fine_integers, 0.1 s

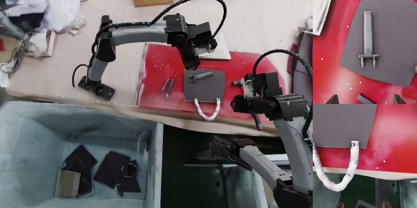R 155 -275 158, 26 20 -94, 39 -92 -9, 40. L 255 -33 161, 24 -30 -92, -75 -66 2, 56. Camera -188 -77 826, 28 15 -95, 44 -90 -1
15474,-27489,15758,-29049,-5656,-4477,3978,25488,-3333,16058,26581,-11990,5273,5641

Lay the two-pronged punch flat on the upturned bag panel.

15473,-27498,15774,-29051,-5665,-4498,4022,25273,-2869,16272,26716,-11942,5351,5642
